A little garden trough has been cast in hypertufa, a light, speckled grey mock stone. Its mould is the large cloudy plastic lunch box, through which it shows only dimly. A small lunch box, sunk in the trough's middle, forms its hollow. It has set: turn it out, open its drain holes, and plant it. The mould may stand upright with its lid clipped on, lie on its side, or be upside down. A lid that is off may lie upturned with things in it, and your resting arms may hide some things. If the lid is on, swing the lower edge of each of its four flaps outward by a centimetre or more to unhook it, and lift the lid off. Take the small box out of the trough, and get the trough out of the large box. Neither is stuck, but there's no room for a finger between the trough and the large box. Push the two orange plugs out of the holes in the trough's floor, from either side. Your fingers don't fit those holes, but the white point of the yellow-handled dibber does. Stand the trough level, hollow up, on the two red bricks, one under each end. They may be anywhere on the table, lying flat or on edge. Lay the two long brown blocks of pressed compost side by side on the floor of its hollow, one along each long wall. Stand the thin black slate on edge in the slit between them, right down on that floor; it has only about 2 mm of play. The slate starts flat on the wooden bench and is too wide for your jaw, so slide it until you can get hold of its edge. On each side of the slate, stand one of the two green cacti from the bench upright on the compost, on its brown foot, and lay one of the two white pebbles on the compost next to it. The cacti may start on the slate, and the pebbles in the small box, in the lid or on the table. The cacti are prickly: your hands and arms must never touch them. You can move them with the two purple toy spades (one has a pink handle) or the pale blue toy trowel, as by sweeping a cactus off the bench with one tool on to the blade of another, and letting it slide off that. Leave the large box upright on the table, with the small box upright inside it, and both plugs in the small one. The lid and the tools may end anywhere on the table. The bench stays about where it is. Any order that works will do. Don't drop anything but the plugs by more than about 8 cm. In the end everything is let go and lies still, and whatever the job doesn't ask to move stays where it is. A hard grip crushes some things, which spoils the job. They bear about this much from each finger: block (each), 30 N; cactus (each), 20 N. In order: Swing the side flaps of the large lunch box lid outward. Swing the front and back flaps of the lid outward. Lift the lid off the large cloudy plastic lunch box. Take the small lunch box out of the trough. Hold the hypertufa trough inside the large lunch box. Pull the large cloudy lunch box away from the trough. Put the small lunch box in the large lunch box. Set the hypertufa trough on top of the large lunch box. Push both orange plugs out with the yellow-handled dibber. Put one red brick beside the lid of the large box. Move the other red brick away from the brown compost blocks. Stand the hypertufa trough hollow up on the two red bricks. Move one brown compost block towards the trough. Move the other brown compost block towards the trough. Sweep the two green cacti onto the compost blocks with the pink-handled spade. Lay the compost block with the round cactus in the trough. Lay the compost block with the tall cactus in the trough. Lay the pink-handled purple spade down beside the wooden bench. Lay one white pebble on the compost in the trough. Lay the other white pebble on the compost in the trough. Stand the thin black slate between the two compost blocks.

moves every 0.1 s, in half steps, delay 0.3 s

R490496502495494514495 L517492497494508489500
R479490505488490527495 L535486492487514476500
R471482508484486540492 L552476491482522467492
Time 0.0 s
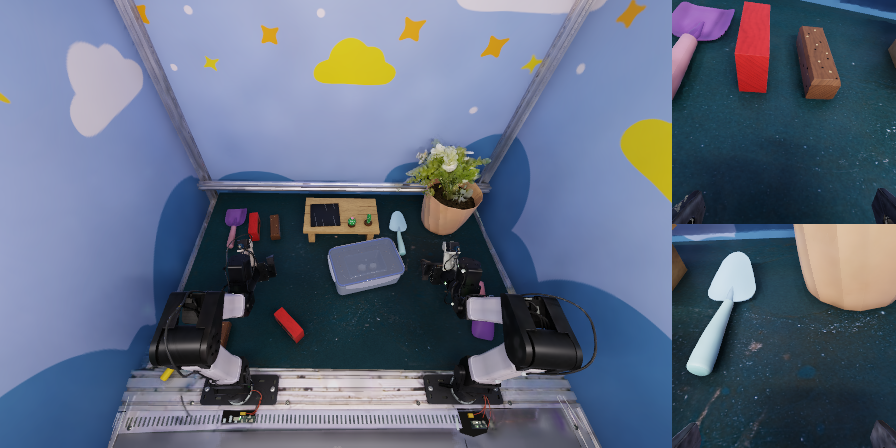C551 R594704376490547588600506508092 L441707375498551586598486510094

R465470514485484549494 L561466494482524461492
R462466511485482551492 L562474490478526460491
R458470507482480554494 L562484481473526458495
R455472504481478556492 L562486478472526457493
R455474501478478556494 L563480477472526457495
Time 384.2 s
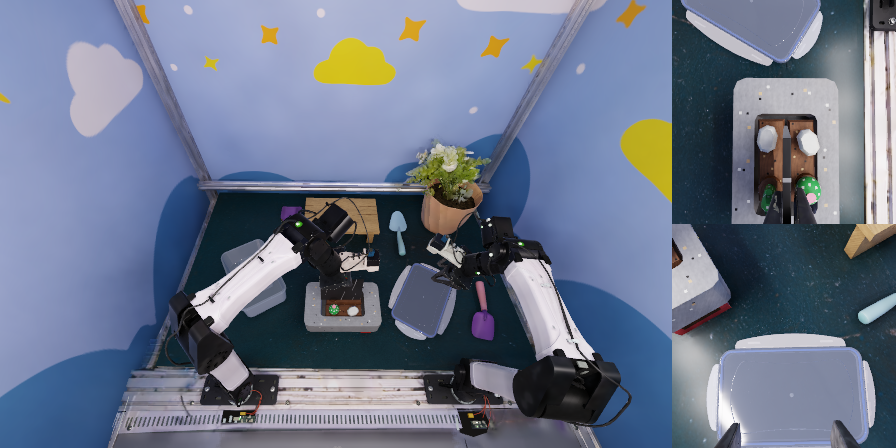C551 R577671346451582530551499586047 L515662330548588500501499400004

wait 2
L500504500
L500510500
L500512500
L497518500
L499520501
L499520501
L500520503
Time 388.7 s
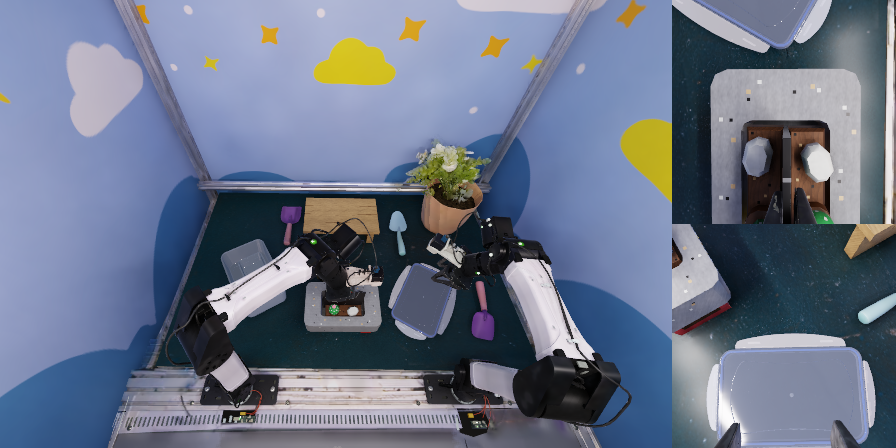C551 R577671346451582530551499586047 L518678330542591500500500400004

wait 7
L500500500500500500521
L500500500500500500521
L500500500500500500516
hold
hold
hold
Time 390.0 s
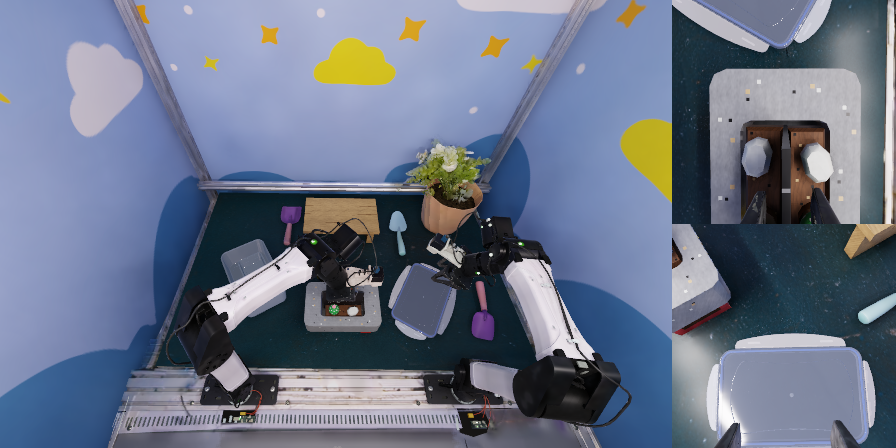C551 R577671346451582530551499586047 L518679330542591500500500400024

L499478501
L497458500
L496440502
L496428502
L492430500
L487436496
L458450498497490503500
L428464498497482500500
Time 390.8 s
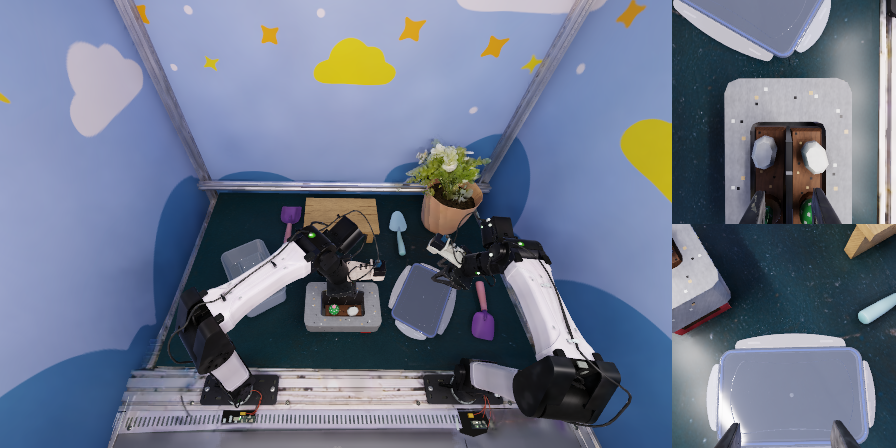C551 R577671346451582530551499586047 L519669330543590502500502400024

L433476498497482500500
L421480500501478496500
L421484500504476493500
L410494503503472491500
L410488511505470489500
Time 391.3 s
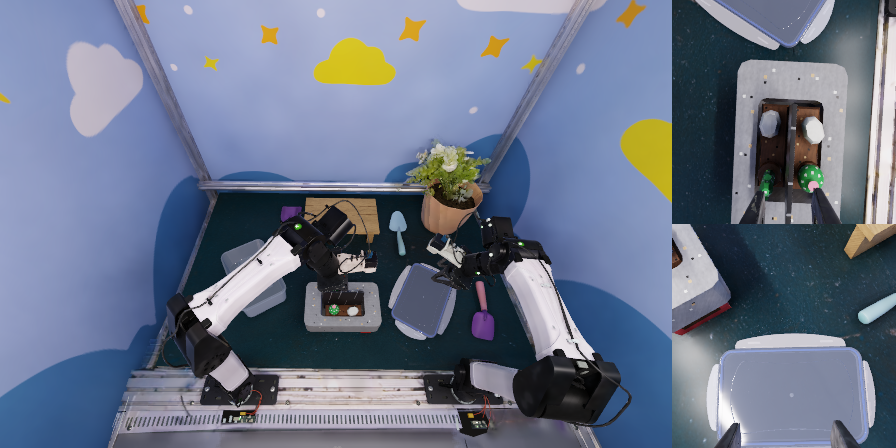C551 R577671346451582530551499586047 L511663331543590504507501400024

L415486511507470487500
L421488508507472487500
L422490507507474487500
L421490508507474487500
L422492507507476487500
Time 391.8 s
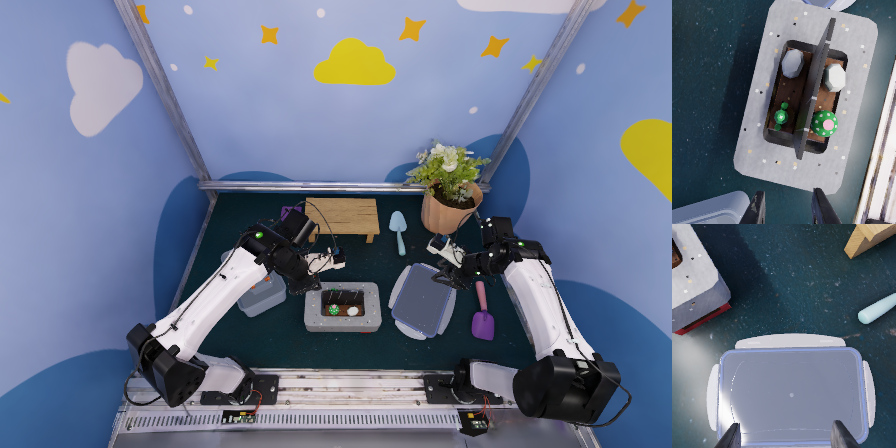C551 R577671346451582530551499586047 L491665332542590513528501404024

L422492507508478486500
L422492504508480486500
L424492502508480488500
L426492499508482488500
L428496495507482490500
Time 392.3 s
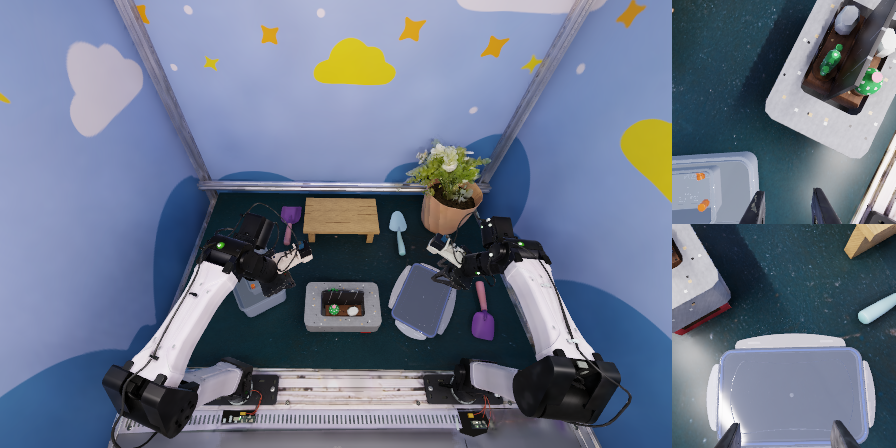C551 R577671346451582530551499586047 L473666334542587524549501413024

L432496494505484489500
L456494491505492491500
L469492492505496491500
L474492492505496491500
L471494492504494490500
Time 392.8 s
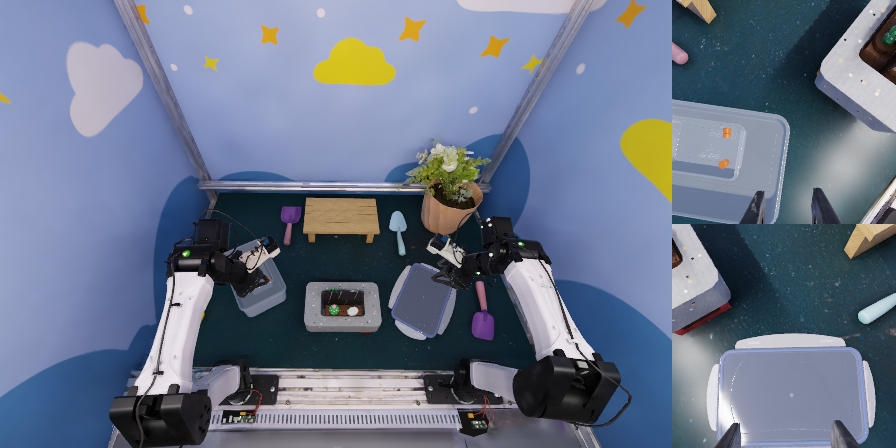C551 R577671346451582530551499586047 L456667337539585535565501424024

L474494492505494491500
L484494491504498493500
L490494490504500493500
L491492492504500493500
L490494493503498491500
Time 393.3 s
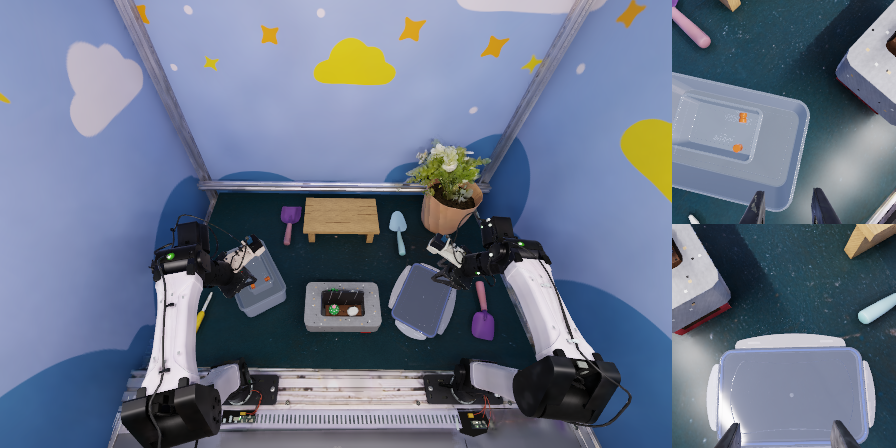C551 R577671346451582530551499586047 L449668337538584538569501428024

L491494495501498493500
L494494495501498493500
L500494494501500493500
L503492494503500494500
L505492494503502494500
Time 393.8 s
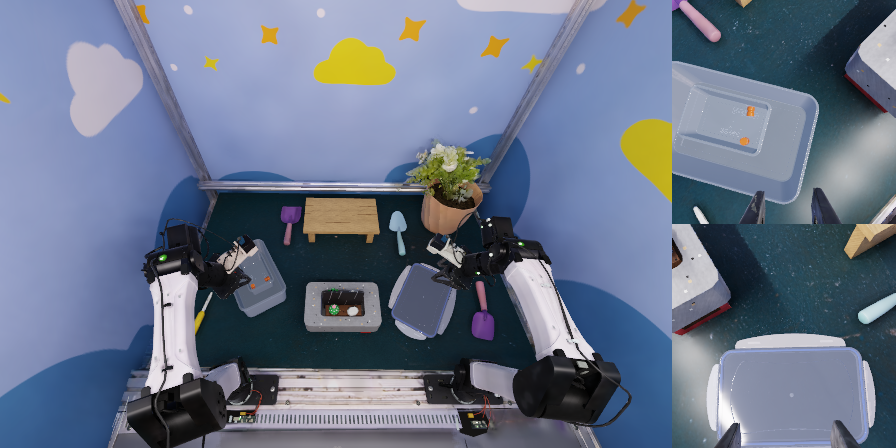C551 R577671346451582530551499586047 L446668337538583540571501430024

L505492494503502494500
L505492494503502494500
L505492494501500493500
L505494494
L506494497
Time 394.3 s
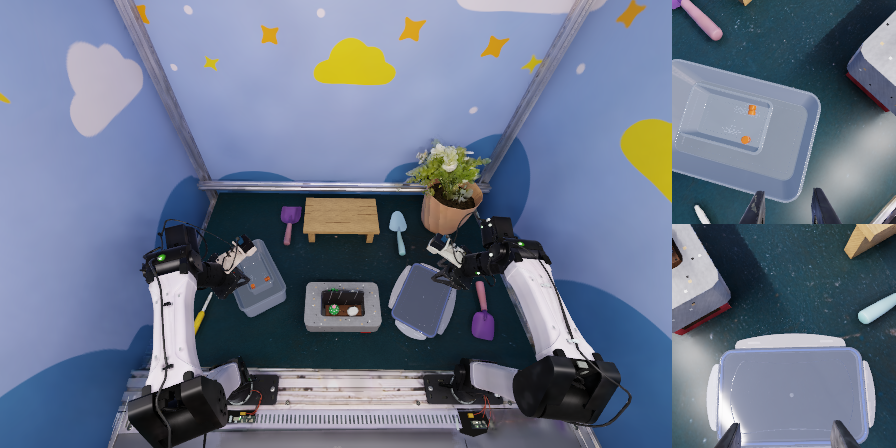C551 R577671346451582530551499586047 L446668337538583540571501430024

L503496497
L501496499
hold
hold
hold
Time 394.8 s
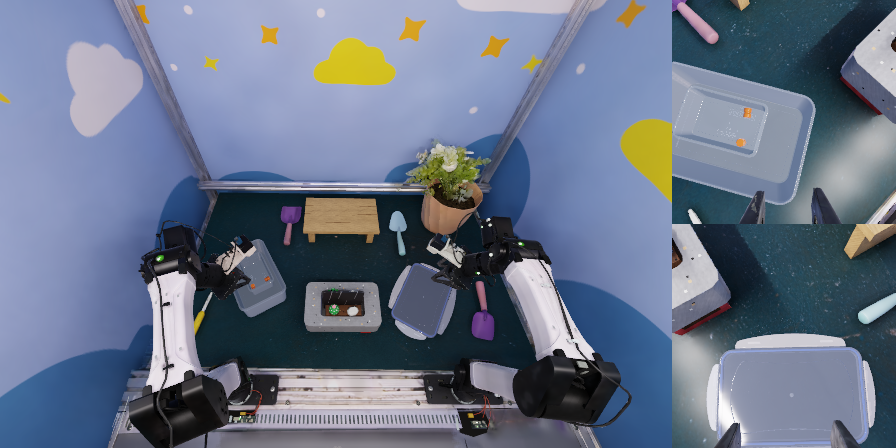C551 R577671346451582530551499586047 L446667336541582540571499430024

hold
hold
hold
hold
hold
